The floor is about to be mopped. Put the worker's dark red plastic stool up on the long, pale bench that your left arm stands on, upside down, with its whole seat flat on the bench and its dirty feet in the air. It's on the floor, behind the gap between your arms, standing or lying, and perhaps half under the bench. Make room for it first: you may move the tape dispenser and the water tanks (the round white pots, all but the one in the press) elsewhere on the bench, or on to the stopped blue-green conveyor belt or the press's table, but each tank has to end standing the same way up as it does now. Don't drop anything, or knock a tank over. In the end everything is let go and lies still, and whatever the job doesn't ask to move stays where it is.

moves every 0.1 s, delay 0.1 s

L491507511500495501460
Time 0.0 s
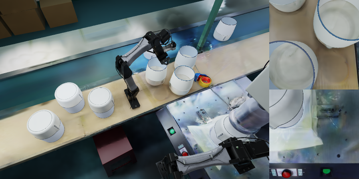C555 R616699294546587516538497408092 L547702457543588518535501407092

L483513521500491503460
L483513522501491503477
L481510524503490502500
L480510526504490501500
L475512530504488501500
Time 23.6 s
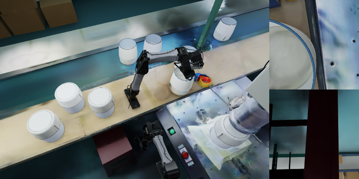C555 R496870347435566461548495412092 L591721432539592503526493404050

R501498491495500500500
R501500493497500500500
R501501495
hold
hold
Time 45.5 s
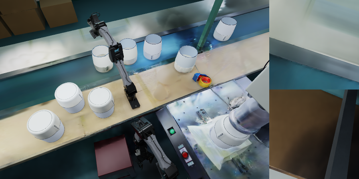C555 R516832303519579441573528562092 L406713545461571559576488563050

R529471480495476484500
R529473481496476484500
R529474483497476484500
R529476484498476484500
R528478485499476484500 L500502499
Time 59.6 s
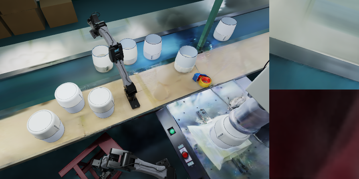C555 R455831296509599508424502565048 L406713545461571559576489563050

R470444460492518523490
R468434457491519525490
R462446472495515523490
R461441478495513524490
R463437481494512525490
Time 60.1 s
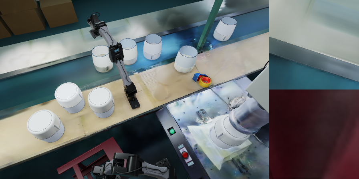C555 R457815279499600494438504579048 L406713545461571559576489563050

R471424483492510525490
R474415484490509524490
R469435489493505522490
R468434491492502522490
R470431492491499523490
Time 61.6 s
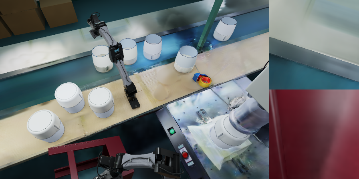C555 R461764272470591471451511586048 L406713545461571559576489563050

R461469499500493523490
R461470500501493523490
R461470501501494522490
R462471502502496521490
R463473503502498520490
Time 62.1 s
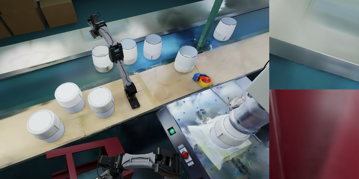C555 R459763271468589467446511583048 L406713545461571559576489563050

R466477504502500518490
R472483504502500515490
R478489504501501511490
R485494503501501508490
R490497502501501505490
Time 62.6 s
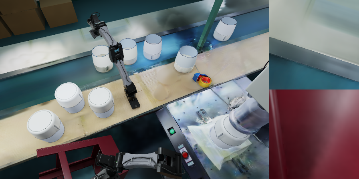C555 R453758272457585469444503583048 L406713545461571559576489563050

R493498501500500503490
R495499500
R496500500
R497500500
R498501500
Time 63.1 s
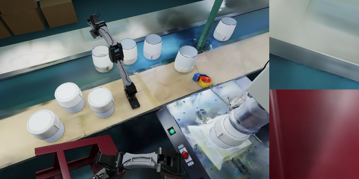C555 R452757272455584469444501583048 L406713545461571559576489563050

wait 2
R496479503502500507490
R493458507504500513490
R497437507504500517490
R502421506503501519490
R507413504503500520490
R511415503502500519490
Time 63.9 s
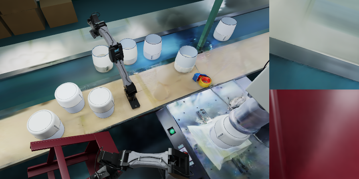C555 R452739274442576471446491584048 L406713545461571559576489563050

R516421502501500517490
R520427502501500515490
R523430503501501515490
R524430505502502515490
R524426509503503518490
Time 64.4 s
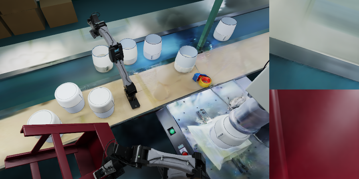C555 R458713275428564473450481585048 L406713545461571559576489563050

R522421512504504520490
R520418516506505523490
R519416519507506525490
R518417523509506526490
R518417525511507527490
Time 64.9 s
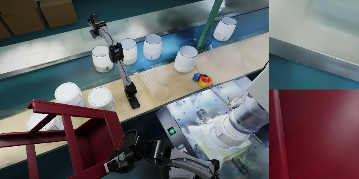C555 R471685281415549482464471589048 L406713545461571559576489563050

R517419529513509527490
R518421532516510527490
R518427538518512526490
R518430542519514525490
R515439542520514522490
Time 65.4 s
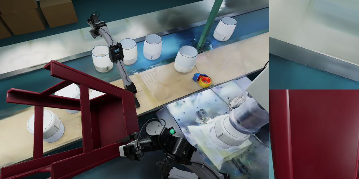C555 R481663295405530503490459591048 L406713545461571559576489563050

R512444540520512520490
R509447534521509519490
R509448533523508519490
R509447535525509518490
R510445537526510518490
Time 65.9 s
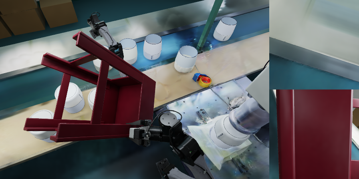C555 R488657309405522523511456589048 L406713545461571559576489563050

R512446540527511517490
R513448542528511516490
R514452544527512514490
R507460534525508511490
R508467537523508509490
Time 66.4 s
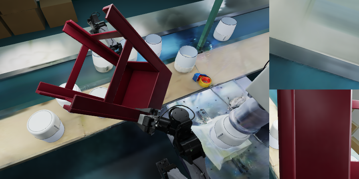C555 R496647323410506544535448578048 L406713545461571559576489563050

R510472542521509507490
R513475549519511507490
R511478545518511506490
R513480551518512505490
R516481553517513505490
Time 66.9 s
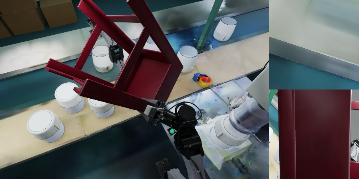C555 R501642331414498551544446571048 L406713545461571559576489563050

R521480558517515506490
R517482550517513505490
R519481549518514505490
R521481549519514505490
R526480554519516505490
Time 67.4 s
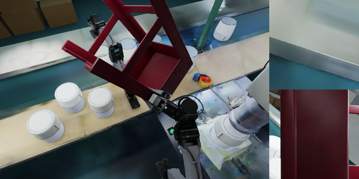C555 R508641345421491561555447564048 L406713545461571559576489563050

R522480547519514504490
R524481548519515504490
R526482548519516505490
R529482551520517505490
R526482544519516504490
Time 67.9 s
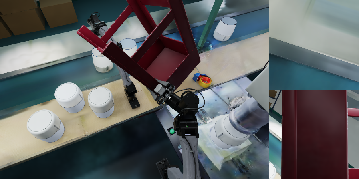C555 R515640359428485567564448557048 L406713545461571559576489563050

R528484547519517505490
R530486548519517506490
R532488553519518507490
R529488545518517506490
R528492545517517507490
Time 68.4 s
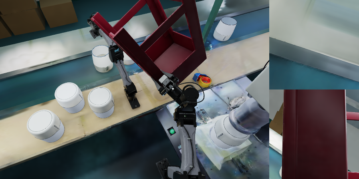C555 R520640372434478572571450550048 L406713545461571559576489563050

R527493544518516508490
R527493547519516508490
R524490537519515506490
R524493536519515507490
R523494535519515508490
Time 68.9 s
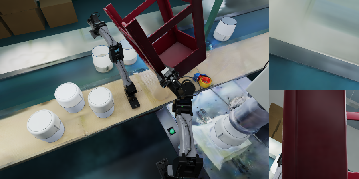C555 R525647389442473577579457545048 L406713545461571559576489563050

R521496539520515508490
R519493530520514506490
R516497529519513507490
R514498528518512508490
R512500530520512508490
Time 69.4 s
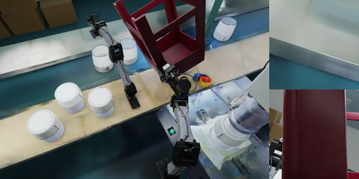C555 R529655403448468579584463540048 L406713545461571559576489563050

R510494522519512506490
R507495520519511507490
R505494519519510507490
R503494521522510508490
R503485513522510506490
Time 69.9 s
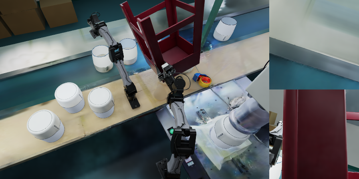C555 R529667415452467582587469538048 L406713545461571559576489563050

R503483511523509507490
R503480510524509507490
R503478512527510508490
R504469503527510506490
R504473499527510506490
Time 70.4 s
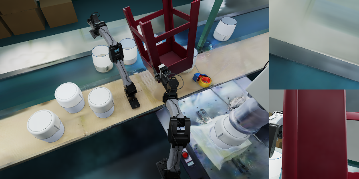C555 R527682427456467583589476538048 L406713545461571559576489563050

R505477497526509506490
R505473495527509505490
R505479493526509504490
R505485491524508503490
R505491489524508503490
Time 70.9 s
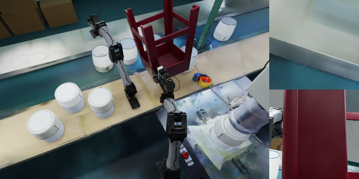C555 R526691433459463583591479536048 L406713545461571559576489563050

R505497487524508502490
R505503488519507503490
R505508489514506504490
R505516490509505505490
R506525492505504505490
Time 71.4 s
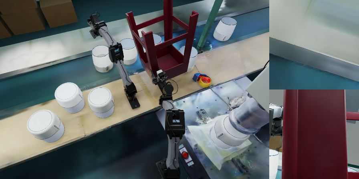C555 R526700434459460582591481536048 L406713545461571559576489563050

R505520492506505504490
R506526493503504504490
R506528493502504504490
R506525492503504504490
R505521491504504504490
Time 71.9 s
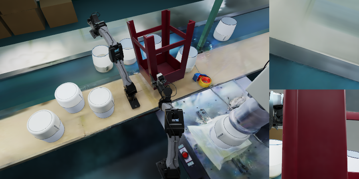C555 R526714435459469585591490540048 L406713545461571559576489563050

R504516490505504503490
R504510489507504502490
R504503489509505501490
R505504490508505501490
R505507491507505502490
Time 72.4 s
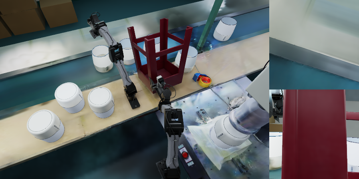C555 R526721435458472587591495542048 L406713545461571559576489563050

R505509491506504502490
R505512492505504502490
R505515492504504503490
R505516493504505503490
R505516493503504503490
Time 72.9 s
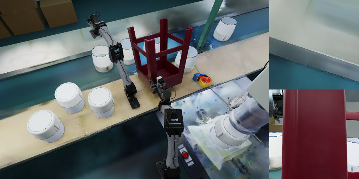C555 R526721434458472586591495542048 L406713545461571559576489563050

R505515494503504503490
R505514494503504502490
R505514494503505503490
R505514494503505503490
R506514494503505502490
R505512495502504502490
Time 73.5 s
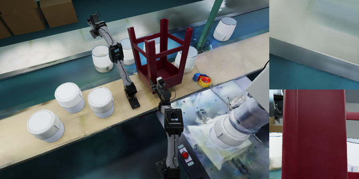C555 R526723433458470586591494542048 L406713545461571559576489563050

R505508497502504502490
R505506499501504502490
R506504501500504502490
R506503501500503502490
R504502501
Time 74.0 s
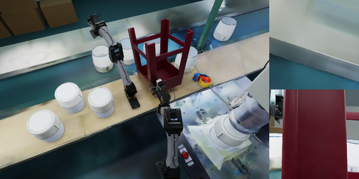C555 R526724432460468586591494541048 L406713545461571559576489563050

R505502501
R504502502
R504502502
R503502502
R503502502
